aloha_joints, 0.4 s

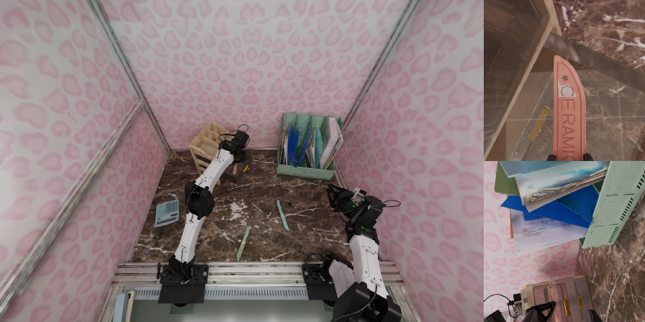R joints -30 48 26 2 -44 76, 297 -344 214, 93 26 -25, -25 -6 -97, 33. L joints -27 137 140 -66 -16 -19, 522 89 171, 52 4 -85, -6 -99 -9, 18. Camera -93 40 898, 63 2 -77, 0 -100 -2
[-0.471, 2.385, 2.451, -1.147, -0.287, -0.326, 0.19, -0.518, 0.841, 0.447, 0.037, -0.762, 1.320, 0.35]

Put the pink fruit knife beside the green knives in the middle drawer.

[-0.504, 2.258, 2.115, -0.830, -0.389, -0.431, 0.00, -0.518, 0.841, 0.447, 0.037, -0.762, 1.320, 0.35]
